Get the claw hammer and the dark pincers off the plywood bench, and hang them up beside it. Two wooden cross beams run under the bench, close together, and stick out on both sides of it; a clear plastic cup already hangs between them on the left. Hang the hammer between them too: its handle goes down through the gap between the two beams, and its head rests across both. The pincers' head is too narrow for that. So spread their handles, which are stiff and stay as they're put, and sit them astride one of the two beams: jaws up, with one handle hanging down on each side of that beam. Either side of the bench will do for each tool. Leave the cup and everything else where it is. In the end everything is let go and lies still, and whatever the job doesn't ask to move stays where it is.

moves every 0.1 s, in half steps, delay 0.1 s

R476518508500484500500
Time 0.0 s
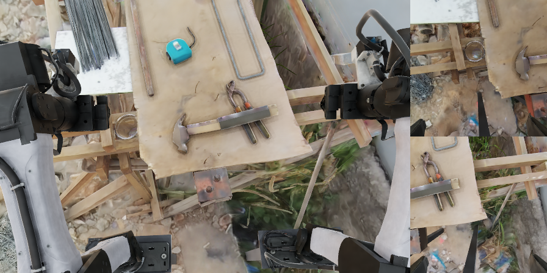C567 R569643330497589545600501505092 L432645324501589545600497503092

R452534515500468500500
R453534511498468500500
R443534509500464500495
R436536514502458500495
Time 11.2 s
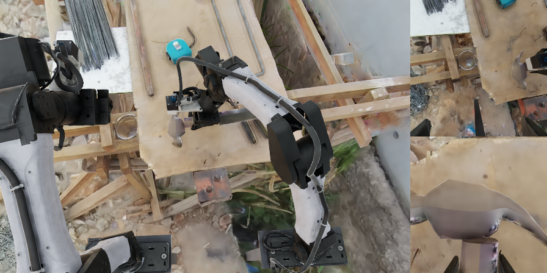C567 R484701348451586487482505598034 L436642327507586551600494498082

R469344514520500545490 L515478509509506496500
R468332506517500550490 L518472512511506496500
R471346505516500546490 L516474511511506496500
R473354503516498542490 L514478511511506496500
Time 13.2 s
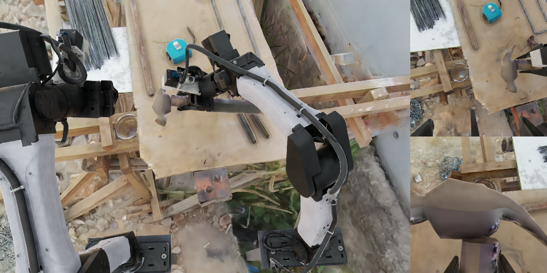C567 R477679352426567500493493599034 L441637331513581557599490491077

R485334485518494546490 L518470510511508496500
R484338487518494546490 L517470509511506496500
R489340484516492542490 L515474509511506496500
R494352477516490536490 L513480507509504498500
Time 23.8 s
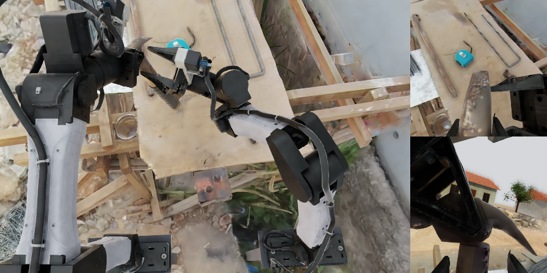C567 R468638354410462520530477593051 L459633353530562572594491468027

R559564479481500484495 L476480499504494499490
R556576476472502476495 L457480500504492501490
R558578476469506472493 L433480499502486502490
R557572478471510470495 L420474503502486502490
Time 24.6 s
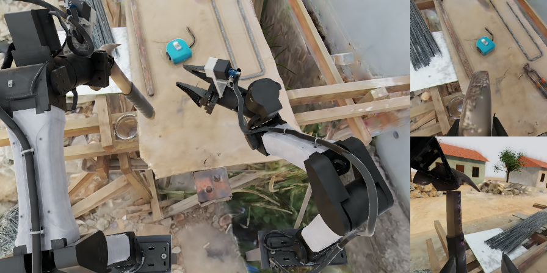C567 R484651351408488539539495592038 L439636352518570569598491483027

R545562486480512476500 L436468504506490503490
R548570485476514475500 L435470502503490505490
R544568484478512477500 L443470501506492503490
R546568484478512477492 L436470504505490505490
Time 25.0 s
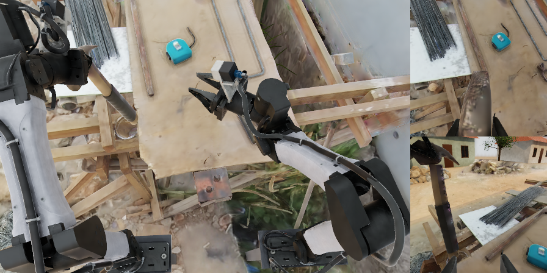C567 R491656351412503548548500588038 L427637352511573568599492492027

R548574485474512475492 L431472501503488505490
R544570484478510477500 L438474502504490503490
R544568482478512477495 L435476502503490505490
R549576481474512477495 L431478501501488504490
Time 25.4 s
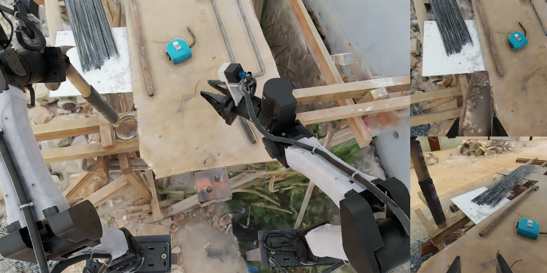C567 R497662350418519554555504583028 L415637351505576565600493500027

R544570482476510479500 L439478500503490505490
R546570482476512479495 L435488502503490507490
R549576479472514476495 L433498499503490507490
R540564481478510479500 L445496500503492507490
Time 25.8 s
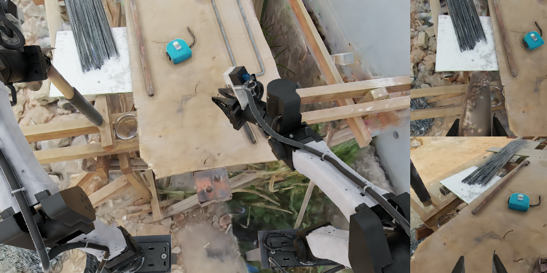C567 R505670349427536558564508577021 L404639351500578563600494507027

R541558486478510479495 L443508499503494507490
R546562484474512479495 L442516503505494507490
R539548489479510482500 L451516501505496505490
R540538493483512482500 L452540497500496500490
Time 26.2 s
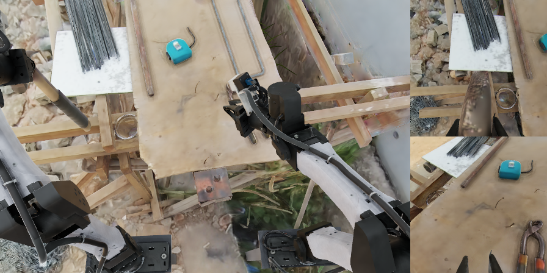C567 R512678347438553558572509569017 L394642352494577564599498512027

R542540492479512482500 L452556497496498497490
R539540489481510484500 L455548500
R543544490477514481492 L458548498498498498490
R549554487472516478492 L459544500
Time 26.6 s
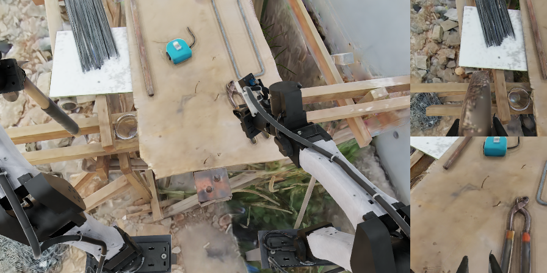C567 R518683346449565557578508562012 L385651351492579560599498516027

R557562489468520475495 L469534502502500498490
R557566491468520475500 L478526500
R540562492473514483500 L492516500
R534556490474512485496
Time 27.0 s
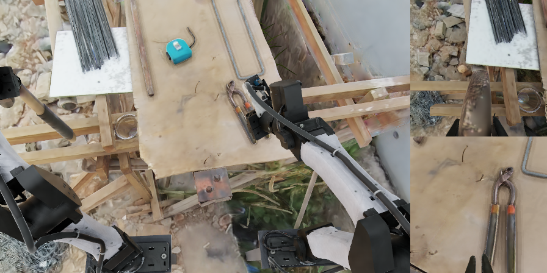C567 R526688346465578553585503552004 L380657350491580559598498517027

R531552490474510487500 L504496503506504499490
R529550487476510489500 L506496501504502499490
R525548488477510492500 L506496501
R519544485479508494500 L506492499
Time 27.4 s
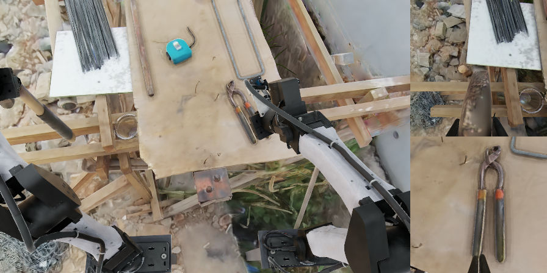C567 R531692345475584548588500547000 L380657351491580559599498517027

R517542487480506496500 L504490499
R515542485480506496500 L504490499
R515542485480506498500 L502492498
R513542484480506498500 L502490498
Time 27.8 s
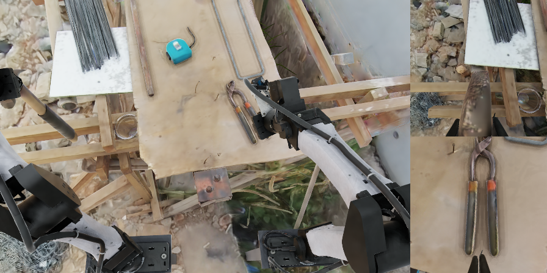C567 R533694346480587546590498544000 L380657351492580560599497516027

R509538483482506499500 L500490498
R505534485484504501500 L500490498
R501530484485502503500 L500490498
R499528484485500503500 L502490498
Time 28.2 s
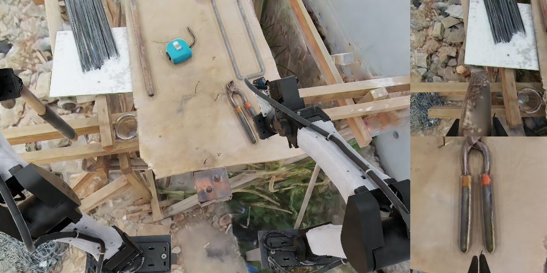C567 R535695346483588544591496542000 L380658351492580560599497516027

R497530483485500505500 L502490498
R497530483487500506500 L502490498
R497524485489500506500 L500490498
R497518485491498504500 L500490498
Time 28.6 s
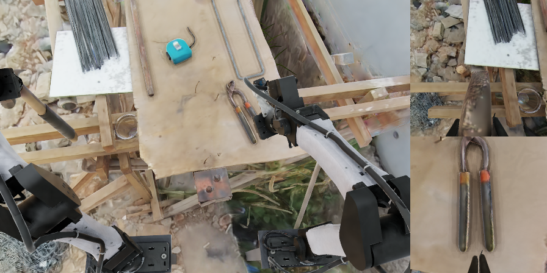C567 R535697345484589542591497541000 L380657351492579560599497516027

R496516487493498503500 L500492498
R496512489 L500494500
R498510491
R500510492
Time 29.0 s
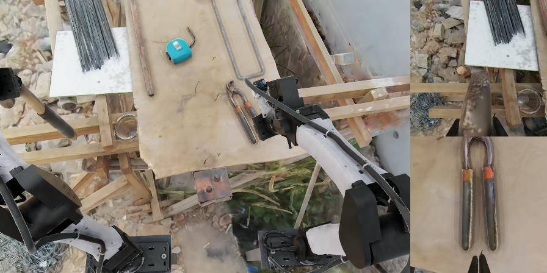C567 R535698344482590540591500541000 L380656351492579561599498516027

R501506494
hold
hold
hold
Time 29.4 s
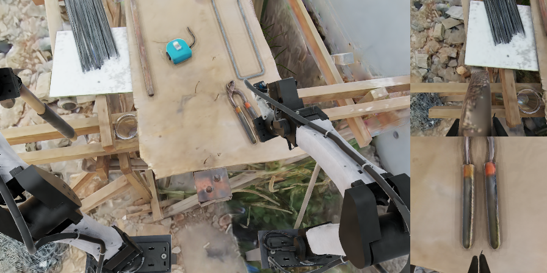C567 R535699344482590539591500541000 L380656351492579561599498516027

hold
R496526511 L500510500
R494552521 L500522498
R495552513 L500524498
R497552507 L505538493
R495540517 L503546494
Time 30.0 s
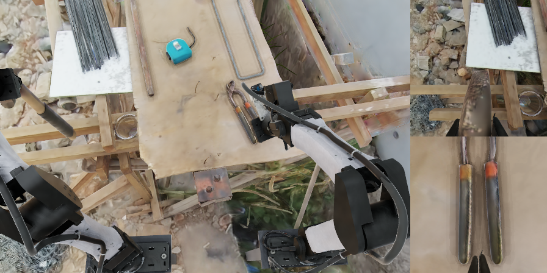C567 R534707346482590539591500541000 L380658351491578562599498516027

R495534515 L503540494
R495532507 L505542493
R494526509 L505540495
R494524511 L503538494
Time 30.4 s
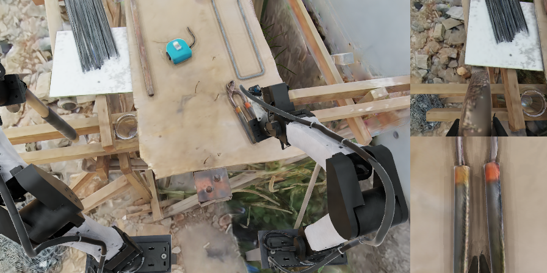C567 R533712349482590540591500541000 L380663351491578562599498516027

R495518505 L505530493
R495516503 L505526493
R495514507 L505524495
R495518507 L503524494
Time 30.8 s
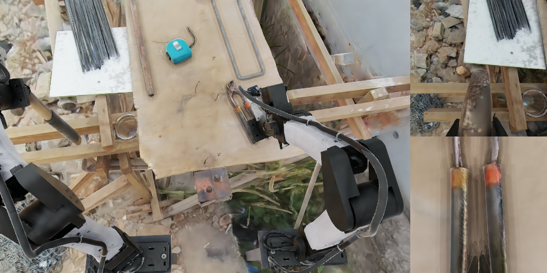C567 R533714350482590540591500541000 L380667351491578561599498516027

R495518507 L503528494
R495518507 L505530495
R497512506 L505526495
R497508504 L505520493
